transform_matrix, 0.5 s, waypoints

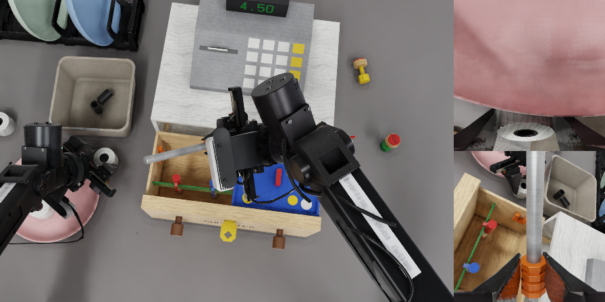R 363 32 230, 15 67 -72, 90 21 39, 20. L 377 259 21, 40 -31 -87, 59 80 -1, 44. Camera 160 5 907, 28 0 -96, 6 -100 2
right matrix: -0.416 0.896 0.154 0.363 0.708 0.213 0.673 0.032 0.571 0.389 -0.723 0.230; gripper: 0.020
left matrix: -0.700 0.594 0.397 0.377 0.509 0.805 -0.306 0.259 -0.501 -0.012 -0.865 0.021; gripper: 0.044

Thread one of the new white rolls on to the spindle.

right matrix: -0.416 0.896 0.154 0.363 0.708 0.213 0.673 0.031 0.570 0.389 -0.723 0.230; gripper: 0.000
left matrix: -0.626 0.655 0.424 0.369 0.539 0.756 -0.371 0.247 -0.563 -0.004 -0.826 0.085; gripper: 0.000
